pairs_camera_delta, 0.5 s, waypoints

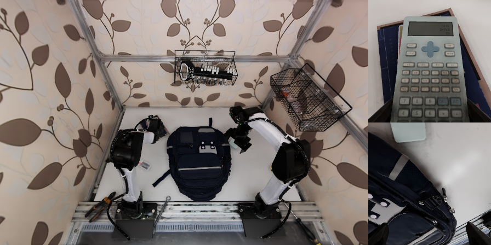R 275 130 837, -6 68 73, 67 57 -48, 92. L -201 63 1035, -17 -6 98, 97 -20 16, 78. Camera 880, 0 -64 -77

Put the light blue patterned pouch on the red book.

R: position x=+0 y=+0 z=+0 rotation rx=+0.0 ry=+0.1 rz=+0.1 grip=+1 | L: position x=-1 y=+0 z=-3 rotation rx=-0.4 ry=-0.1 rz=+0.1 grip=+15
